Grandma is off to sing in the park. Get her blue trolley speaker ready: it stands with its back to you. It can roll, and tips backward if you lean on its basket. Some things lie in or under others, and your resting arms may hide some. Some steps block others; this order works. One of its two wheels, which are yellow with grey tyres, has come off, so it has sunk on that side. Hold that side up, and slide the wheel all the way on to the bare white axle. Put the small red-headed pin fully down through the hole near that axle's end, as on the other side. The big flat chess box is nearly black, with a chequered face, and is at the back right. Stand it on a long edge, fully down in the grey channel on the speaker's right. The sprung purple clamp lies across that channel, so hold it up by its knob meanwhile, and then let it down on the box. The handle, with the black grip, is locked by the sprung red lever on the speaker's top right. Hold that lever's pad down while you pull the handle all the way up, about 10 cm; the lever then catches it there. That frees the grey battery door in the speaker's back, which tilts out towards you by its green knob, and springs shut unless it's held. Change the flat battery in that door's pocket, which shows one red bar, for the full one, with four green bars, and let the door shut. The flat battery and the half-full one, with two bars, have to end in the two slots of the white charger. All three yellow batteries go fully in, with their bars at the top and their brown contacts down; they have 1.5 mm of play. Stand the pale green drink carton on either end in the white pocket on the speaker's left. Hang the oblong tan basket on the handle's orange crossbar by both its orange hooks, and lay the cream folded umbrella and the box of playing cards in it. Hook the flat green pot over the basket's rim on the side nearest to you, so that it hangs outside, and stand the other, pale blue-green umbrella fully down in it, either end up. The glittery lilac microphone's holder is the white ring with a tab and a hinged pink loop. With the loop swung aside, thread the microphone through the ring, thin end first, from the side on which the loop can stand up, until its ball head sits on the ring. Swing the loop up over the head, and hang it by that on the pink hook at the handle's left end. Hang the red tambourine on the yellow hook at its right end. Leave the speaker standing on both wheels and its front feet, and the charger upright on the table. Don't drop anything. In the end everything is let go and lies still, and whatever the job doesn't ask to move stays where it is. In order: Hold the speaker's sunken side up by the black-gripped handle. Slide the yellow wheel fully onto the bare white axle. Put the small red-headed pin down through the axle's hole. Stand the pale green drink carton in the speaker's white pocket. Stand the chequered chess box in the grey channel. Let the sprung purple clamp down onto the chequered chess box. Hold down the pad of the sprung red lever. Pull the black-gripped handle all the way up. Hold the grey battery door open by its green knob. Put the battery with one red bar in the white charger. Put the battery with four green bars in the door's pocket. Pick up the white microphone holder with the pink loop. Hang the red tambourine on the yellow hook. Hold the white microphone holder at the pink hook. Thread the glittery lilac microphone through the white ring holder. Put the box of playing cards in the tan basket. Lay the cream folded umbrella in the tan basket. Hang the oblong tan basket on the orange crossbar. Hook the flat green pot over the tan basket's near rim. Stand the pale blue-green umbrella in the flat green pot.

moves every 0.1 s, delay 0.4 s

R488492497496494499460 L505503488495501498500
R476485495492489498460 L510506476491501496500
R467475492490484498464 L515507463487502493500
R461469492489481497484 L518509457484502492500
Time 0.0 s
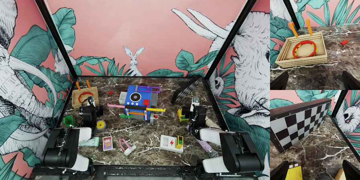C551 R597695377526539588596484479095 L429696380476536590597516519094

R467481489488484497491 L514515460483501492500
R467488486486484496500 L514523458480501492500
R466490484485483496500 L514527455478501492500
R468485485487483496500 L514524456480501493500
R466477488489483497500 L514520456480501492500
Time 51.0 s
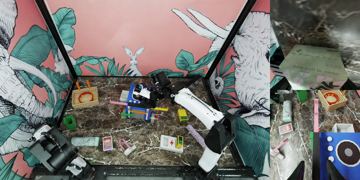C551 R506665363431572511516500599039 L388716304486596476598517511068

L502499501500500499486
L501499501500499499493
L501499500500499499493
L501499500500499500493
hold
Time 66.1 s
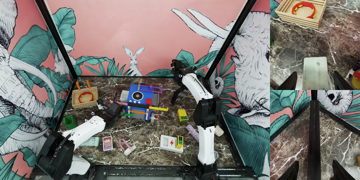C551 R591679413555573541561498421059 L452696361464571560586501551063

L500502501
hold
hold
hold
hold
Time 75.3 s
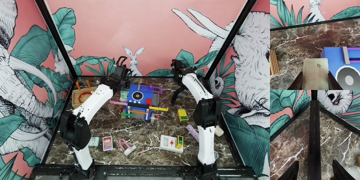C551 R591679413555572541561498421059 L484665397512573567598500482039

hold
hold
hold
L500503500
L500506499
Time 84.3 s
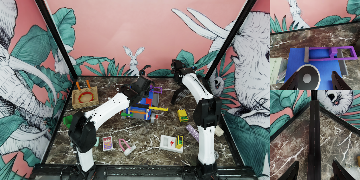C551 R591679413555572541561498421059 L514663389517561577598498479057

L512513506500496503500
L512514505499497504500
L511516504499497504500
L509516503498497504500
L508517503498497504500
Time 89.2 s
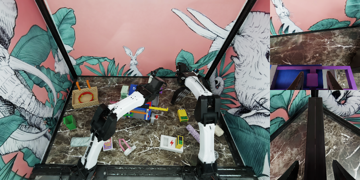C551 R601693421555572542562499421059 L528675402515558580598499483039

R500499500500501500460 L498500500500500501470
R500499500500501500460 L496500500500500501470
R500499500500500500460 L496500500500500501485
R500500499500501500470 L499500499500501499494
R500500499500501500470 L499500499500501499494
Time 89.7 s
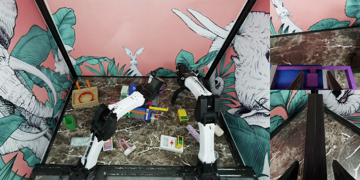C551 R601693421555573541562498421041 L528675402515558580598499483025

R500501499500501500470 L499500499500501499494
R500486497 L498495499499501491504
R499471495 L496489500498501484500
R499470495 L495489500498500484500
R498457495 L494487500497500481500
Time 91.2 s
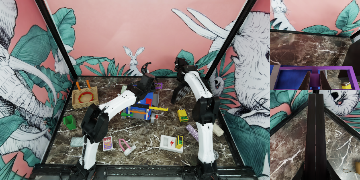C551 R592680416551578538568491427030 L525668402534554577592465484016

R469429485510486500490 L491491501497499483500
R469431483509485499490 L490491501496499482500
R466432479508484499490 L489491501496499480500
R473438482508487500490 L490492501497499483500
R471438483510486501490 L490493501497499483500
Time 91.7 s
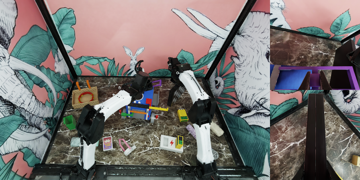C551 R579675412544580540579486440030 L523665403544549576584447485016

R470436484512486502490 L489493501496499482500
R466432484514485503490 L488492501496499480500
R471436486514487503490 L490494501496499483500
R468439488515486505490 L489494501496499482500
R467440490516486506490 L488494501496499481500
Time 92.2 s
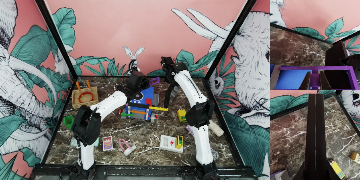C551 R567670408538581544587484453030 L520662403551543574574434487016

R465440492517486506490 L487494501496499480500
R463444495517486507490 L485494502495499477500
R465450497517487507490 L483494502495499474500
R474454499516490507490 L486496501496499479500
R482455500516493506490 L492497500497499486500
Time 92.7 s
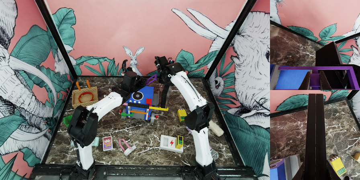C551 R554664404529581552594488468030 L516660404559534573559420490016

R486454502516495507490 L496499500497499492500
R484455502515495507490 L498499500498499495500
R482457503515494508490 L498499500498498496500
R479458503515494508490 L497499500498498496500
R477461503515494509490 L498499500498498496500
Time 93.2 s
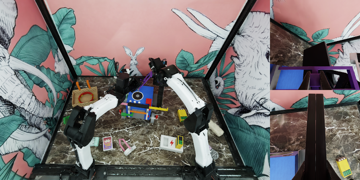C551 R545664403522580556597489478030 L513659404565525572543410492016

R476462503515494510490 L499499499498499497500
R476463502515495511490
R477464503514495512490
R477466503514496512490
R477465503515496513490
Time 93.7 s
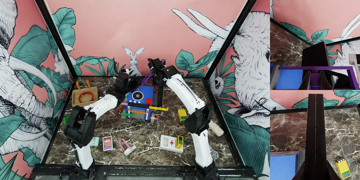C551 R544664403523579557597486481030 L512659405565524572540409493016

R478464504516497514490
R478457505517497514490
R479450506518498515490
R479447506518498515490
R478447506518498515490
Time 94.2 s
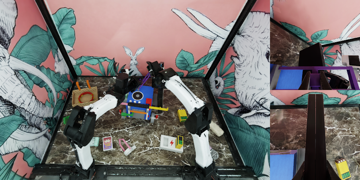C551 R544671402524580555597483484030 L512658405565523572540408494016

R478447506518498515490
R478447506518498515490
R479448506518498515490
R481452507517499515490
R483462510515500514490
R484476512511500512490
R489491512506499505490
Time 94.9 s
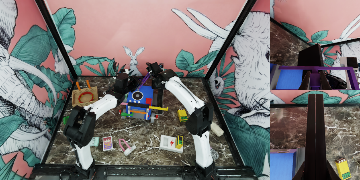C551 R543667401522579557597484484030 L511658405565524573539408495016

R509503508501501497490
R510504508500502497490
R509504508500502497490
R507505506500501496490
R506505504499501496490
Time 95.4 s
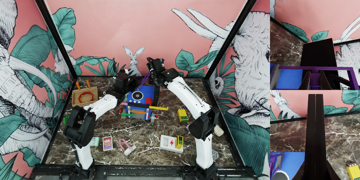C551 R536657401510573568599501485030 L511658405564524573539408496016

R505507502499501496490
R504507502498501496490
R504507501498501496490
R504506500498500497490
R504505497498500497490
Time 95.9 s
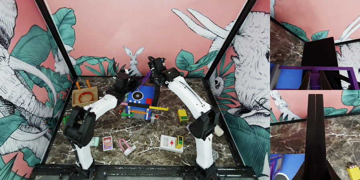C551 R537656403509572569599502485030 L511658405564524573539408496016

R504503497
R504503497
R504503497
R503503497
R503503497
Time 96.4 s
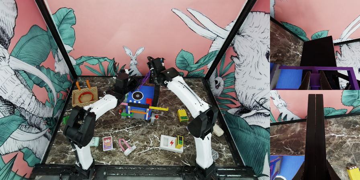C551 R537657404511572568599500485030 L512659405565524573540408495016

R503503497
R503502497
R502501498
R501499498
R501498499
R500498500
R500497500
R500496500
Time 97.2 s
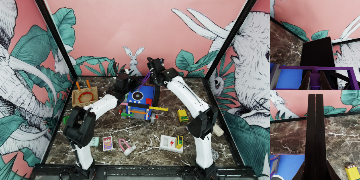C551 R537658403512573567599498485030 L512659405565524572540408495016

R500496500
R500496500
R500497500
R500496500
R501500499
R501503499500500502490
R501504498
R501502498501500504490
R500498498502500505490
R500498499502500506490
R498495500502500506490
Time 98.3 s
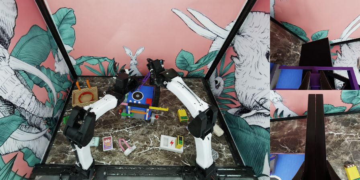C551 R538662402513575565599496485030 L512659405565524573540408495016

R496494500502499505490
R496494500501499505490
R495494500501499505490
R495495499501499505490
R495494499501499505490
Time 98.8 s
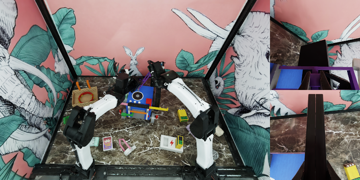C551 R539663402514574565599496484030 L512659405565524573540408495016

R496494499501499504490
R497495499501500504490
R498496500
hold
hold
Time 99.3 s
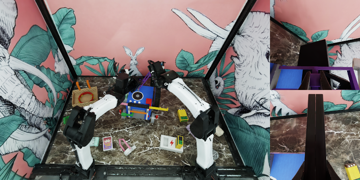C551 R538663402511575566599499485030 L512659405565524573540408495016

hold
hold
R500503501
R500505501
R500507500
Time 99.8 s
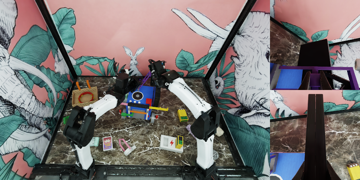C551 R538662402510574566599501484030 L512659405565524573540408495016

R500509500
R501507500500500499490
R500505500
R500503500
R500503500
R500503500
R500503500501499499490
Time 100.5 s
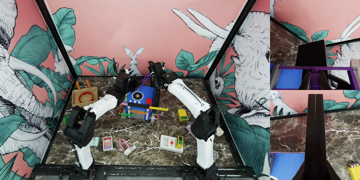C551 R538665402510575565599500484030 L512659405565524573540408495016

R500504500
R500504500
hold
hold
R500498499
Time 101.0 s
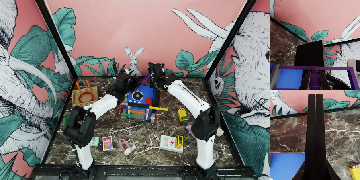C551 R538668402510575565599501484030 L512659405565524573540408495016

R501498499
R501498499
hold
hold
hold
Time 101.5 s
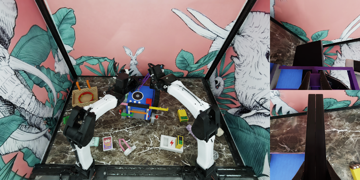C551 R538668402510575566599501484030 L512659405565524573540408495016

hold
R500506500
R500511500
R501514500
R501513501
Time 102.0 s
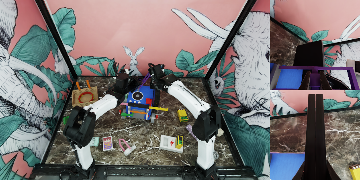C551 R538668402510574566599501485030 L512659405565524573540408495016

R501510501
R500507501
R500506500
R501506500
R501507500
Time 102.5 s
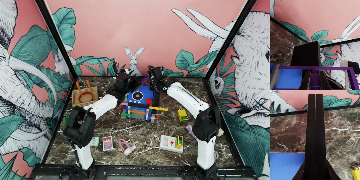C551 R538673402510575566599500485030 L512659405565524573540408495016

R501507501
R500507501
R501507500
R501507500
R501507500
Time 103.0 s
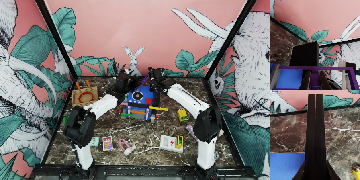C551 R538674402509574567599501485030 L512659405565524573540408495016

R501507500
R501507500
R501507500
R501507500
R501507500 L500500500500500500490
R501507500
R501506500 L500500500501500500504
R501506500
R501506500
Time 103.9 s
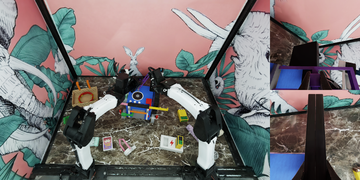C551 R538674402509574567599501485030 L512659405565524573540408495016

R500506500
R500506500
R500506500
R500503500499500499521
R500500500499500499521
R500500500499500499519
R499503497496499499500
R496493486495498500500
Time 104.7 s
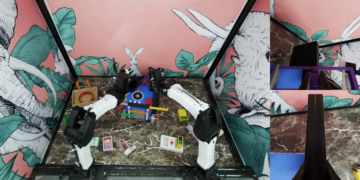C551 R538674402509573567599501485030 L512659405565524573540408495016

R494483476495498500500 L500500500500500500490
R494473467495498500500 L500500500500500500504
R493464459496498501500
R494461461497498502500
R497459460498500504500
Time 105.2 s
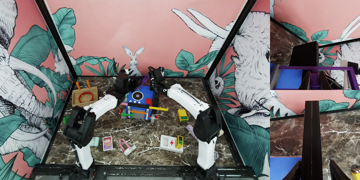C551 R539672402513572569598499483049 L512659405565524573540408495016

R499462458497501504500
R499470460496501504500
R497479459499504509500
R498487458502507514500
R498494456504510518500 L506502499501500508500
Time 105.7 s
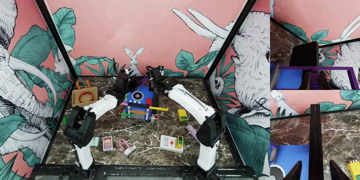C551 R536660392512570570599501483049 L512658405565524573540408495016

R495496460506511522500 L511504498502500516500
R492495465509512524500 L514506499503500524500
R491495467510513524500 L517508499504500528500
R489495469510513524500 L517510498504500529500
R489494470511513524500 L515511499504500530500
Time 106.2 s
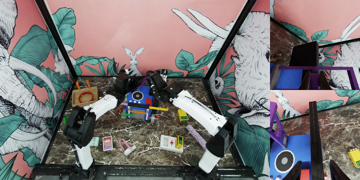C551 R534656378508567573596515476049 L512659404564525573543410494016

R489496472511513524500 L514513499504500530500
R489497473511513524500 L514514499504500530500
R488498475512512524500 L512515499504500530500
R488499476512512524500 L511516499504500530500
R488501478512510524500 L507512500503500522500
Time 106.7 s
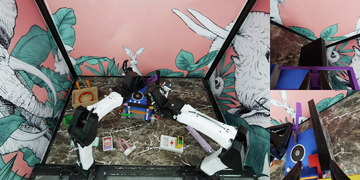C551 R529657366503555583582546467049 L519662403551542575572431489016

R488502480513510525500 L503509500502500515500
R489505483513508525500 L501506501500501509500
R488505485514507525500 L500504501500501507500
R487505488514506525500 L500504501499501506500
R484505489514505526500 L499504501500500505500
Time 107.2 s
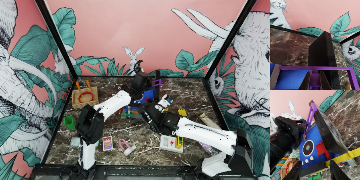C551 R523660358501542591565569467049 L523665403541550577586451486016

R481506492514504526500 L499503501500500504500
R478511494514503525500 L498502501
R481509496509501517500 L498502501
R482506497508500516500 L498502500
R482502497508499515500 L499501500
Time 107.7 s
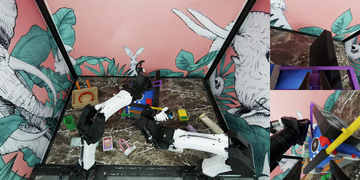C551 R519665353500523597538590479049 L523666403539551576588454486016

R481508496507498512500
R483510496504497506500
R485507497504496505500
R486505497503496504500
R485509497503496503500
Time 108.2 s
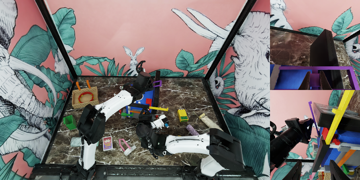C551 R514669352502508600514599492049 L524666403539551577588455485016

R484512496503495502500
R484512496503495502500
R485510496502495500500
R486506497501495498500
R487504497500494496500
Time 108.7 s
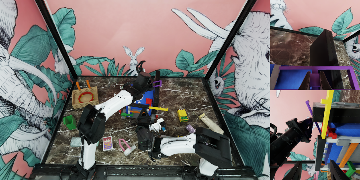C551 R512670351503502600502600497049 L524666403539551577588455485016

R487505498500494494500
R486507498499493492500
R486509498499493491500
R488508499498494492500
R490507499499495494500
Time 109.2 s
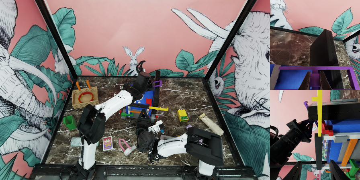C551 R512671351504499600494600501049 L524666403539551577588455485016

R493504500499496496500
R495502500500498498500
R497500500
hold
R500497500
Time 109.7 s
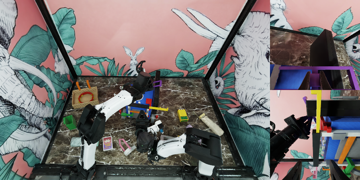C551 R509673350500500600501600500049 L524666403539551577588455485016

R500496500
R500497500
R500497500
R501497500
R501498500
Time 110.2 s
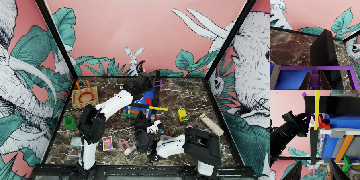C551 R508674350499501600503600499049 L524666403539551577588455485016

hold
hold
hold
hold
hold
L500501499499500500525
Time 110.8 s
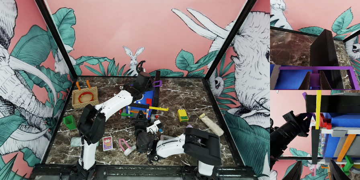C551 R508673350499500600502600500049 L524666403539551577588455485016

L500501499499500500525
L501499500500499499515
L502495502501499496500
L502494503501498496500
L502494503501498496500
L503494503501499496500
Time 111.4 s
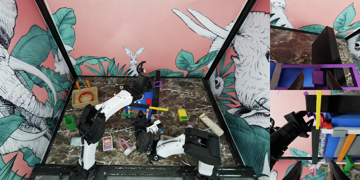C551 R508673350499500600502600500049 L523668402538554575590459485039

L502494503501499496500
L496488491501499497500
L490482478
L489484478
L484477470502503500500
L484476466503507502500
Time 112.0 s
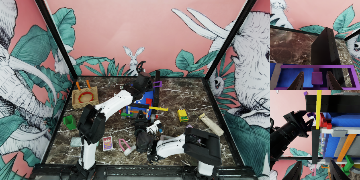C551 R508673350499500600502600500049 L523667402538553576589456485039

L487485468502507503500
L494491475504514505500
L499501481504521507500
L501509483505526509500
L501508486507528509500
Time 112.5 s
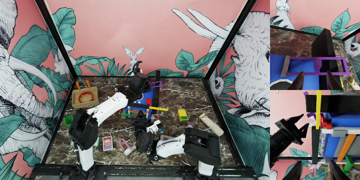C551 R508673350499500600502600500049 L517659394540550577588455484039

L501502486509529509500
L503497485510531508500
L504495483510532507500
L504497483510532507500
L504499482510532507500
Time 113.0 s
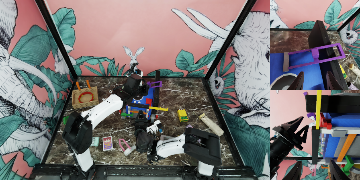C551 R508673350499500600502600500049 L517663390555552565583464458039

L504502481509533508500
L504504481509533508500
L505505483508533508500
L505511483507533508500
L505515482505532509500
